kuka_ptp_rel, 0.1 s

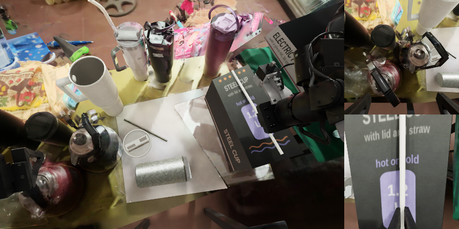R joints -10 88 91 -78 -5 -18, 314 -270 228, 25 5 -97, 14 -99 -1, 6. L joints 13 77 99 -84 6 11, 279 279 323, 48 2 -88, 1 -100 -1, 92. Camera 179 -19 680, 38 -4 -92, -16 -99 -2

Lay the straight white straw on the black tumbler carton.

R: PTP_REL {A1 0.11, A2 -0.15, A3 -0.79, A4 0.51, A5 0.07, A6 0.11}
R: GRIP(0.0)
